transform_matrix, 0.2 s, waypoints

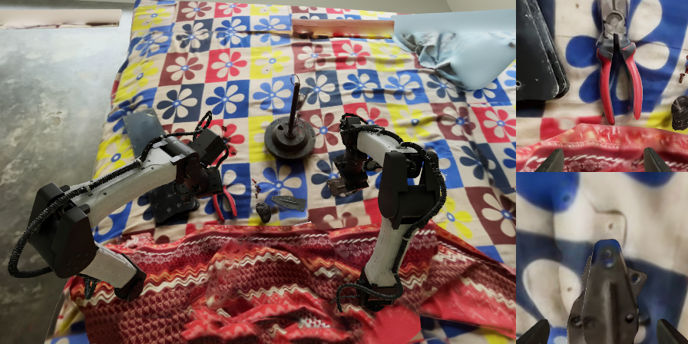R 367 -302 25, 2 -14 -99, -96 -27 2, 82. L 247 136 123, 18 -9 -98, 27 -95 14, 61. Camera -145 -6 864, 54 0 -84, 4 -100 2
right matrix: 0.274 -0.961 0.020 0.367 -0.951 -0.274 -0.142 -0.302 0.143 0.020 -0.990 0.025; gripper: 0.082
left matrix: 0.947 0.265 0.183 0.247 0.285 -0.954 -0.092 0.136 0.150 0.139 -0.979 0.123; gripper: 0.061

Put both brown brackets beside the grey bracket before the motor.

right matrix: 0.274 -0.962 0.012 0.364 -0.951 -0.273 -0.144 -0.301 0.142 0.028 -0.990 0.023; gripper: 0.083
left matrix: 0.951 0.260 0.169 0.238 0.282 -0.951 -0.128 0.137 0.127 0.170 -0.977 0.134; gripper: 0.062
